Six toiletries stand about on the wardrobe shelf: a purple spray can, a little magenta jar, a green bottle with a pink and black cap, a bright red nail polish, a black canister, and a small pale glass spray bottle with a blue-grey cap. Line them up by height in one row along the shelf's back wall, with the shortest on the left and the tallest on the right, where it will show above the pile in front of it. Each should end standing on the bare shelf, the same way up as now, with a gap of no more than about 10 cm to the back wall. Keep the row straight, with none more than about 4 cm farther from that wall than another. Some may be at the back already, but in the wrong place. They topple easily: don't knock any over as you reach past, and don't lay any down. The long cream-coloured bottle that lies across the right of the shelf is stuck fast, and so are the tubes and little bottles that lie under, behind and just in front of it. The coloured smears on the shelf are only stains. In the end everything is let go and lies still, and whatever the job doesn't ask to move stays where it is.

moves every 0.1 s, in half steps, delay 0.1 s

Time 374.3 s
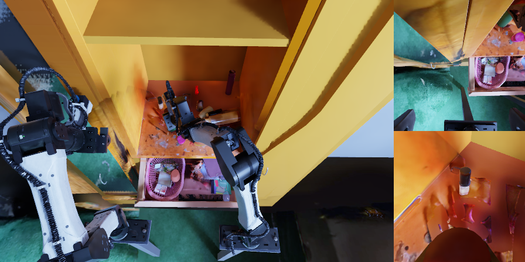C556 R473695405457558569585500552043 L425644340502587549600499497094

R526336527523508514490
R550340539521512514490
R576340552518518511490
R568348548518516511490
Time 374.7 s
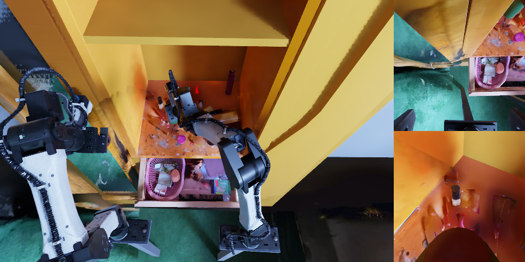C556 R478685409460556572587500549043 L425644340502587549600499497094

R547360534520512511490
R543390527515510508490
R551406534509512504490
R566404550511516505490
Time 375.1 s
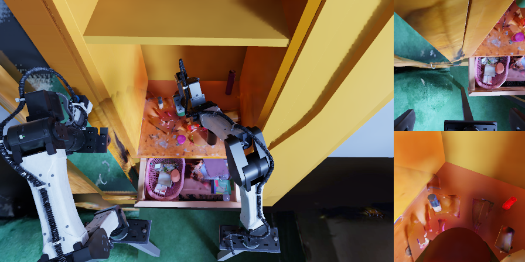C556 R486680414464555575590500543043 L425644340502587549600499497094

R582398558513520505490
R589408557511522505490
R586420551508520502490
R559436535506514501490
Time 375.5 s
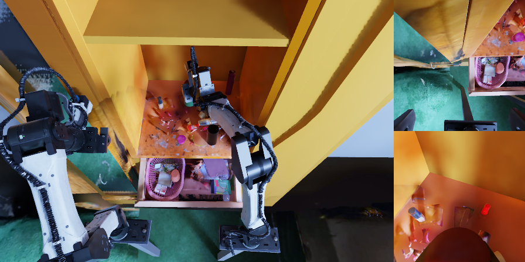C556 R498670423471553580594500534043 L425644340502587549600499497094

R561444536506514501490
R568446540506516501490
R582442550508518502490
R570440540510516502490
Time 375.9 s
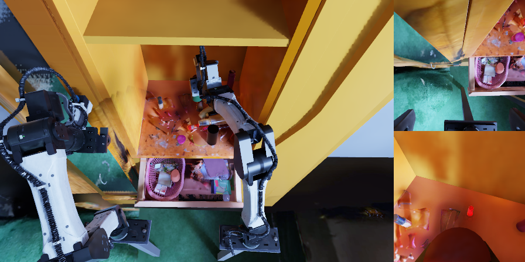C556 R507669428477555580596500528043 L425644340502587549600499497094

R570446542510516502490
R567454546510516502490
R573460555512516503490
R576472560510522502490
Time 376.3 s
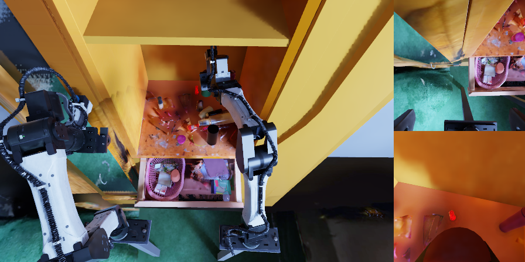C556 R516669435482554582598500521043 L425644340502587549600499497094

R583480564510526500490
R578482567512530501490
R563474553512528501490
R552480554512528503490
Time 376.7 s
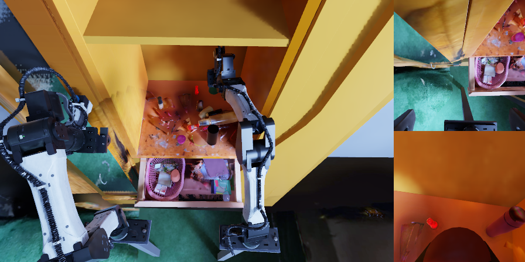C556 R526676443490556582599499512043 L425644340502587549600499497094

R547484561514526503490
R547492569515528506490
R543484552513524505490
R538494547514520503490
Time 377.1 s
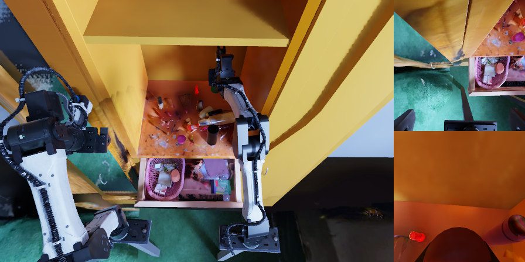C556 R528684451496556583600499505043 L425644340502587549600499497094

R532494545516518504490
R528498554519516505490
R525480548521516505490
R525478541520514503490
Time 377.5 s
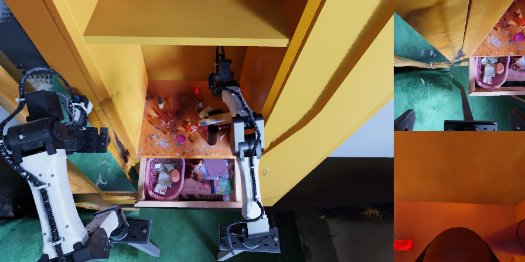C556 R529696455498559581600499503043 L425644340502587549600499497094

R526466537522514503490
R524464535520512503490
R524474527514512503490
R525482517508512502490
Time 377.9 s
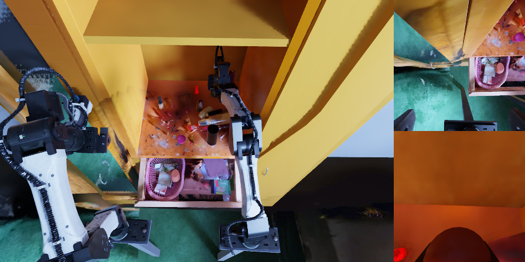C556 R529697457499556583600499502043 L425644340502587549600499497094

R518488511505508503490
R511492507503506503490
R505494505
R501498504501504502490
R500500502501502502490
R500504502500502502490
R494506499500500502490
R494506499
R494506499
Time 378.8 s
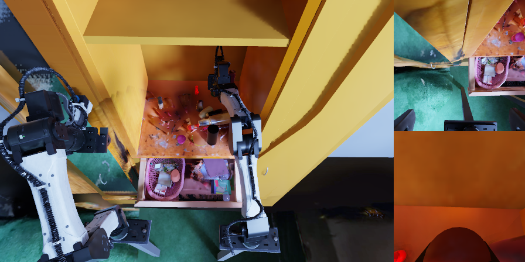C556 R529697458499555583600499502043 L425644340502587549600499497094

R496506499
R496506499
R496506499
R496506499
R496506499
R496506499
R496506499
R496506499
R496506499
R496506499
R496506499
R496506499
R496506499
R496506499
R496506499
R496506499
R496506499
R496506499
R499506498
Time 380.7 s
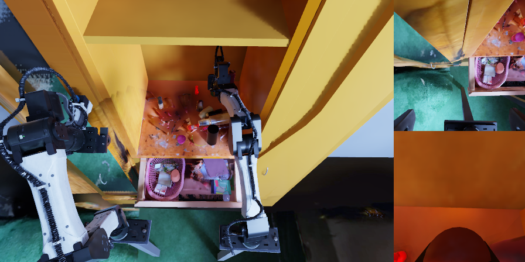C556 R529697458499555584600499501043 L425644340502587549600499497094

R499506498
R499506498
R500506498
R500506498
R500506498
R500506498498498501524
R499506498498498501524
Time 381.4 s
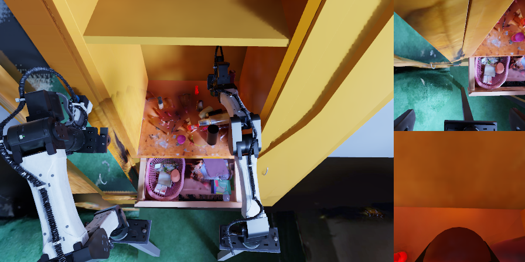C556 R528697458499555584600500501049 L425644340502587549600499497094

R500504498498498500516 L512504503504502501500
R506494500 L525510506508506500500
R512456501506500500500 L540516512515508500500
R514424501510500500500 L543516517520506501500
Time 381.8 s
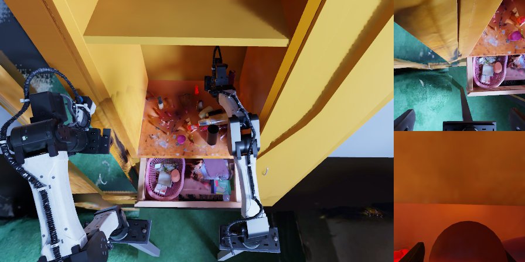C556 R527700458498556583600501502065 L430646340506586550600498492094

R514394501515500500500 L543512525525504500500
R514386501516500500500 L528506528523498500500
R516358496516500500500 L533508539525498498500
R516358496516500500500 L520502536521496499500
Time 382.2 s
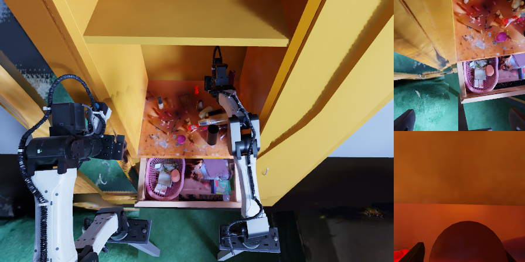C556 R527700457498556583600501502065 L438650341511582556599498484094

R516358496516500500500 L509498529516494500500
R515358500518500501500 L492488523514490501500
R516334494520500501500 L515500529518496501500
R516338494520500501500 L515504524516498500500
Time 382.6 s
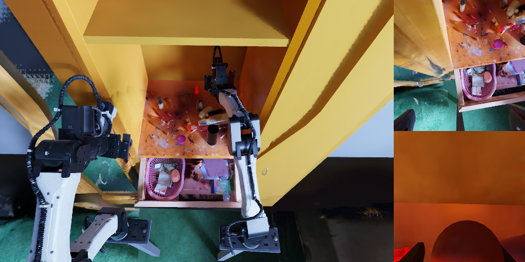C556 R527698457498557582600501502065 L441651344512579560599498483094

R516342494520500501500 L512502519512498501500
R516352496520500501500 L495490519512492501500
R515336491518500501500 L517500529518498501500
R517346490518500501500 L518502525516498500500
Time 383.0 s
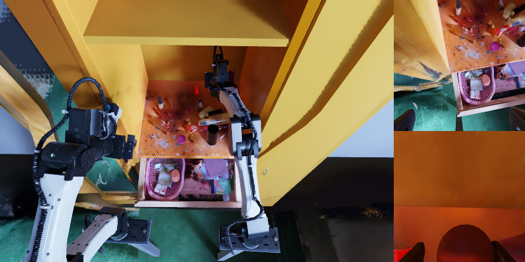C556 R527694457498556583600501502065 L444652345513577562598498481094

R517350492518500501500 L513500522515498500500
R517366490516500500500 L497488520515492500500
R515374465515500500500 L514498536517496498479
R513372439515498500500 L535512550519502497479
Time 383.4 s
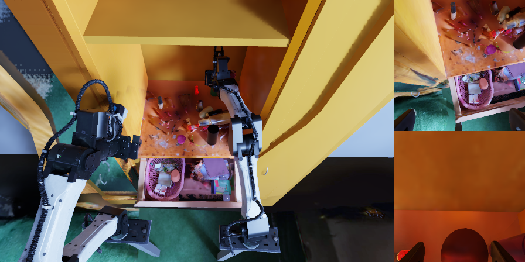C556 R527690456498556583600501502065 L447654346515575564598499478085

R512366419515498500500 L554522565523506498488
R511356449525498500500 L538508555521502497500
R509360482529498501500 L516490543519496497500
R513382472525498500505 L516490558519496497481
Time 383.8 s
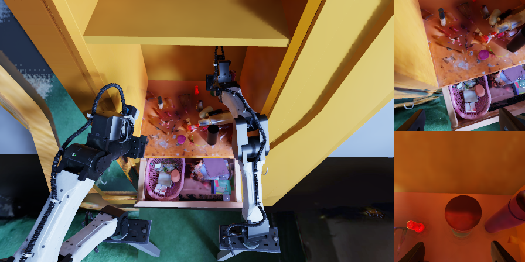C556 R527685446497557582600501503065 L454658351520572567596499472074

R517406440516498500505 L530506571517500496481
R518410414515498500500 L541520584517502496490
R515388442520498501500 L532516568515502498500
R511376449525498500500 L534506570517504496494
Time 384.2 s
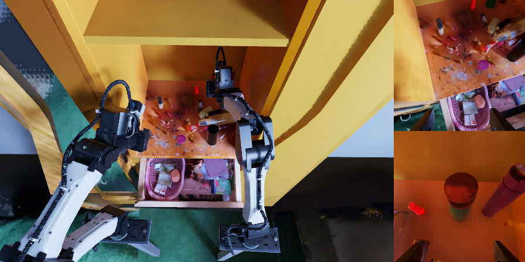C556 R528688434497562579600500503070 L459663360522571567595499470055

R514382444525498500500 L534498577519504497494
R516402419518498501500 L543508591517508496500
R515404442518498501500 L534508570513506497500
R514400444518500501505 L534506568515508498500
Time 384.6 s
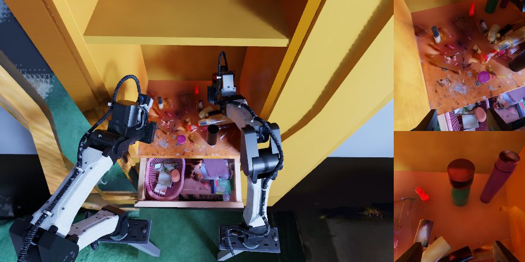C556 R528685424497561579600500504070 L462666370523569569595499469050

R514402437516500502505 L538502571516510496500
R518412414510502502500 L545512585514514495500
R517412434512502501500 L539506567514512495500
R519414433510504500500 L540494572516512494500
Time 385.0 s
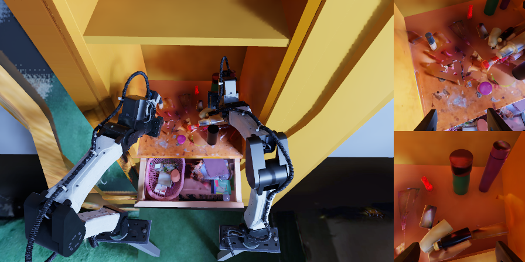C556 R529680414496560580600502504074 L467673379525569568594500466050

R521424423507506498500 L542484581520514493500
R526432405503508495500 L548492595518514492500
R527432426505508495500 L537484575518512494500
R527432426505510495500 L536480577520512493500
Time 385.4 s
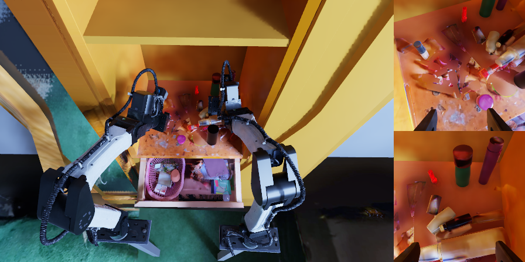C556 R528676404495560580600503504074 L472677388529568567592499461050

R524438420503510495500 L536478585521512491500
R521444400500510494500 L543488601521514491500
R521444423503508495500 L532488578516512494500
R525444424503508495500 L530488576518512494500
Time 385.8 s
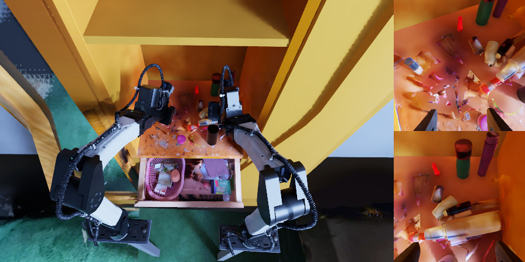C556 R527672394495561579600503503074 L477681398533566567590499456050

R527452416501510494500 L535484583518514492500
R524454397498510493500 L539492599521516491500
R524452420501508494500 L528492577517512492500
R535452420501508494500 L529494573516514494500
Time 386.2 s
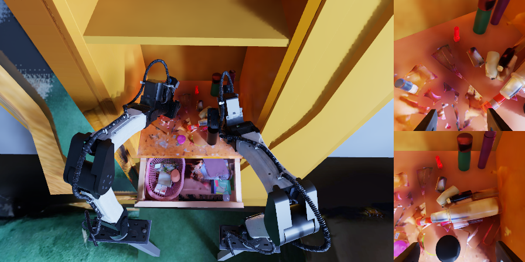C556 R526668383495562578600503503074 L481684408538564567588499452050

R542460414500510494500 L531490580517516492500
R543462395496508493500 L539494599518518492500
R537460419500506494500 L527498575516514494500
R549460421500506494500 L526502570514514495500
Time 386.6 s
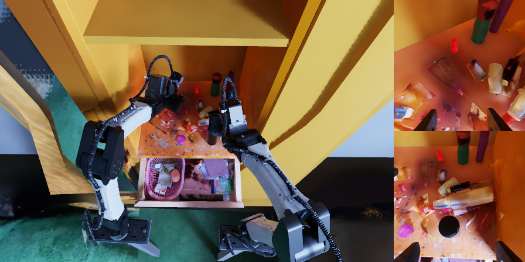C556 R527664373496563578600504502074 L485686418543561566585499447050

R562468419496504491500 L529500575514516493500
R571466405496504491500 L534502595517518492500
R559466420498502493500 L523504572514514495500
R561470422498498493500 L522514567512514495500
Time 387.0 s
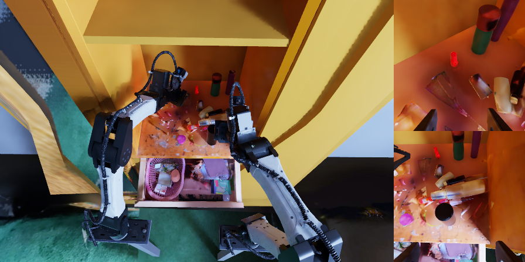C556 R533660364498563578600504500074 L489689429548559565581499442050

R562478425494494492500 L526512568512514495500
R567476422494492490500 L529512575512516495500
R556472425496490491500 L521518563507514496500
R542472432498488493500 L517522546505510497500
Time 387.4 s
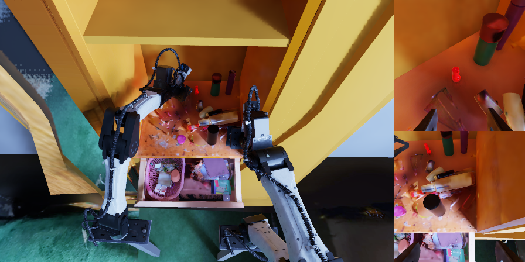C556 R542659357499566575600503499074 L494691439552555565578500437050

R534472440500488494500 L515524533503508497500
R528466447501488494500 L512526526500506498500
R522460452506488493500 L511526521500506498500
R519458457508488494500 L512522519
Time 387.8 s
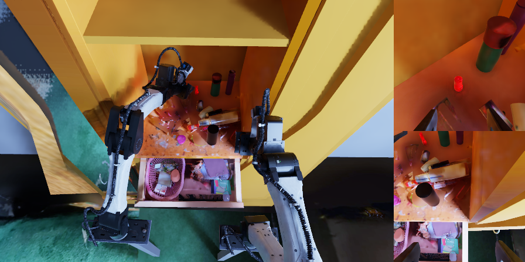C556 R547660352497569572600503501074 L495694443554554565577500436050

R517456459508490494500 L510520517
R516456461508490494500 L512518517
R514456462510492494500 L513520516
R514458460510492494500 L513522514
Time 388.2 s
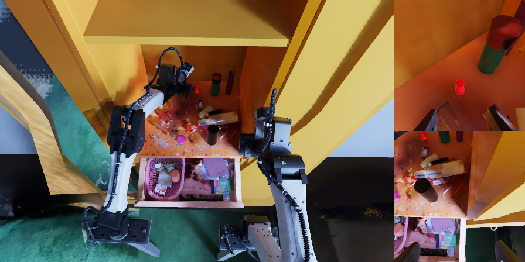C556 R549659350496570571600503503074 L496695445554554565577500436050

R509458463510492494500 L512520511
R506460468510494492500 L508516508
R503460472510494492500 L507512506
R502462474510496492500 L507512504
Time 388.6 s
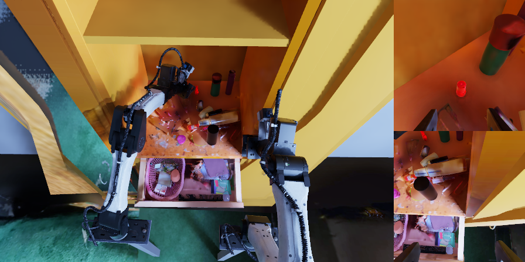C556 R550659349495570571600503504074 L496696445554554565577500436050

R504462474512496495500 L507510504
R504460474512496495500 L507512504
R504460474512496495500 L507510504
R504460474512496493500 L507512504
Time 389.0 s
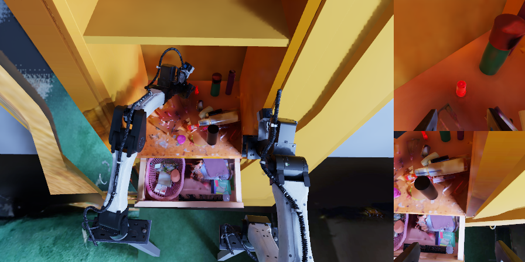C556 R550659349495570571600503504074 L496696445554554565577500436050

R504462474512496493500 L507510504
R504460474512498493500 L507512504
R504460474512498493500 L507510504
R506462475512498493500 L507512506
R508462475512498493500 L507512506
R508462475512498493500 L507510506
R506462475512498493500 L507512504
R506462475512498493500 L507512504
R506462475512498493500 L507512504
R506462475510498492500 L507512504
R506462475510498492500 L507512504
R506462475510498492500 L507512504
R508462475512498493500 L505510503
R508462475512498493500 L505506503
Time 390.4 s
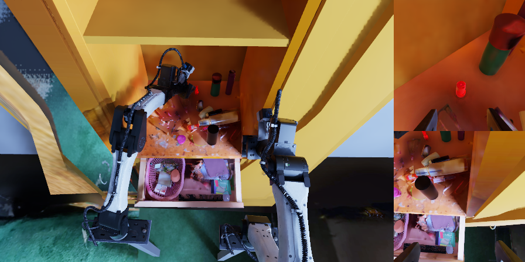C556 R550659349495570571600503505074 L497698446555554564576499435050

R506462475512498493500
R506462475512498493500 L501496502
R506462475512498495500
R506462475512498495500
